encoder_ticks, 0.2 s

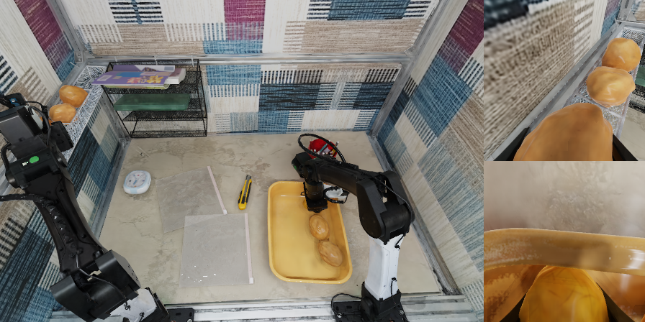R joints 19 116 81 -56 15 110, 362 -222 24, 7 -26 -96, -100 -1 -7, 55. L joints 35 85 100 -37 1 5, 364 560 410, 76 53 -38, 55 -83 -7, 69. Camera -133 73 885, 64 -3 -77, -4 -100 0
2267,3368,2971,1415,2223,3296,55,2451,3016,3184,1631,2056,2099,69

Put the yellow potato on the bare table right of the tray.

2268,3369,2964,1423,2210,3291,30,2448,3001,3164,1648,2052,2095,30
